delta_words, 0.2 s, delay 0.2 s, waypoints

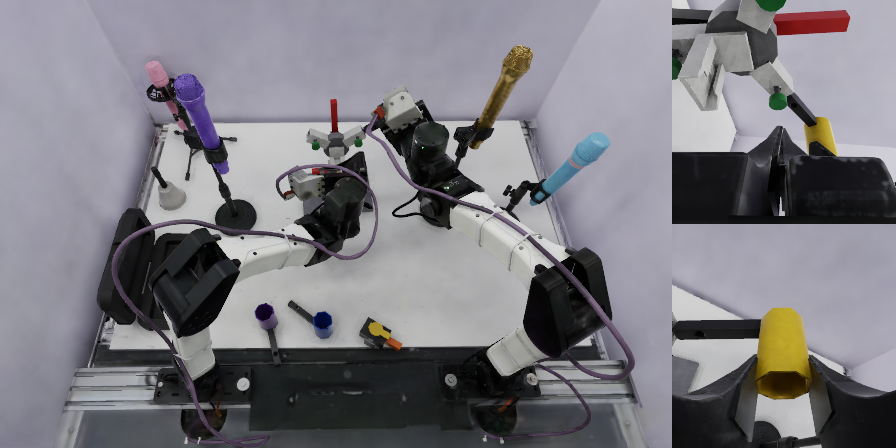R 147 628 627, -13 8 99, 85 -50 15, 41. L 37 685 577, -3 9 100, 0 -100 9, 0. Camera 948, -1 86 51, 100 1 0

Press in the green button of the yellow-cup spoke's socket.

R right 2 up 2 near 2 cw 1 close 41 L down 1 tipaway 0
